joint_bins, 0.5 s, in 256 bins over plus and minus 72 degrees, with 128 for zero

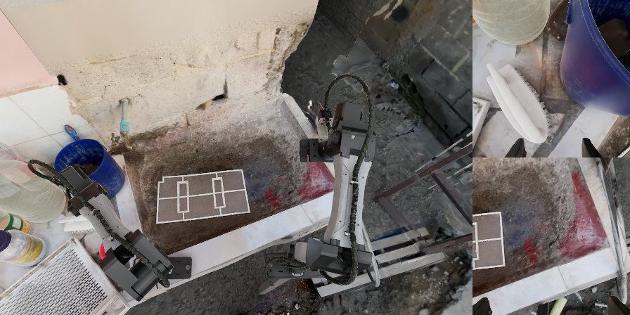R joints -13 77 97 -84 -7 -12, 273 -273 313, 45 2 -89, 0 -100 -2, 93. L joints 45 67 49 -36 -9 -15, 202 468 162, 31 52 -80, 89 -46 4, 47. Camera -137 -9 965, 52 -2 -85, -3 -100 1

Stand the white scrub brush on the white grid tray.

128 128 128 128 128 128 255 127 137 133 122 116 107 128
